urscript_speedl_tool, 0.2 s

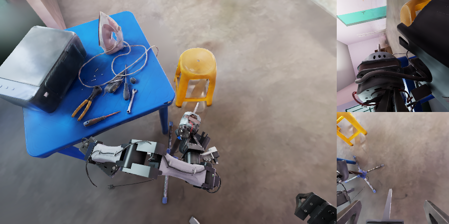R 387 504 -59, 27 89 36, 80 0 -60, 92. L 101 730 197, 6 26 96, -22 95 -25, 6. Camera 803, 0 92 39, 100 0 0

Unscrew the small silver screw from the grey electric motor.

speedl(in_tool([0.000, 0.000, 0.000, 0.00, 0.00, 0.00]), a=5) # right
rq_move(0) # right
speedl(in_tool([-0.001, -0.003, -0.001, -0.03, 0.00, -0.46]), a=5) # left
rq_move(255) # left
